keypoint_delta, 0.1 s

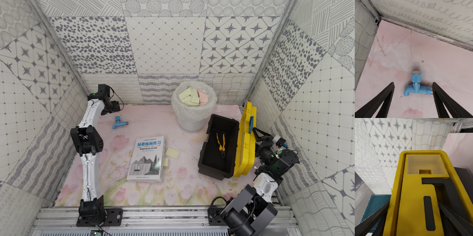R 358 636 414, -28 4 96, 7 100 -2, 86. L -435 779 703, -15 88 44, 94 -1 33, 74. Camera 887, 0 77 63, 100 0 0

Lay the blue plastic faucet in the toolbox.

R500500500503541499497459501 L503520499510511481499508483
